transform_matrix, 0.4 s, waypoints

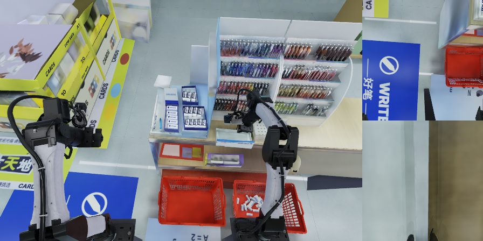R 471 -292 30, 8 22 -97, 99 -11 5, 11. L 277 350 297, 44 -1 -90, -2 -100 0, 92. Camera -94 16 955, 56 -1 -83, -1 -100 0
right matrix: 0.093 0.993 0.076 0.471 0.970 -0.107 0.217 -0.292 0.224 0.054 -0.973 0.030; gripper: 0.011
left matrix: 0.898 -0.024 0.439 0.277 -0.020 -1.000 -0.013 0.350 0.439 0.002 -0.898 0.297; gripper: 0.092

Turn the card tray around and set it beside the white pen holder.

right matrix: 0.090 0.992 0.087 0.474 0.971 -0.107 0.215 -0.293 0.222 0.065 -0.973 0.033; gripper: 0.012
left matrix: 0.898 -0.024 0.440 0.277 -0.021 -1.000 -0.013 0.350 0.440 0.003 -0.898 0.298
